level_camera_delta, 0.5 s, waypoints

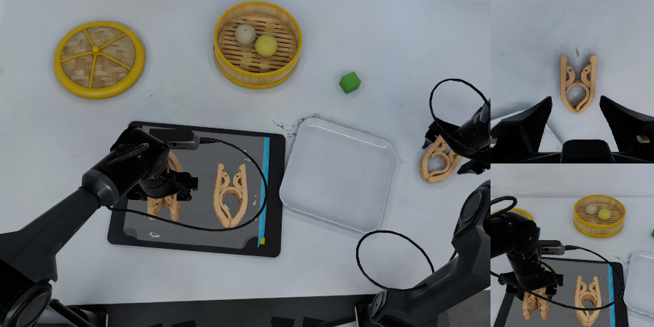R 485 853 342, -2 100 -1, 77 1 -63, 84. L -119 818 235, 1 100 -1, -100 1 1, 63. Camera 901, 5 94 35, 100 -5 0

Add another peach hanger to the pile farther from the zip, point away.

R503504498499499499501 L497502499500499501493
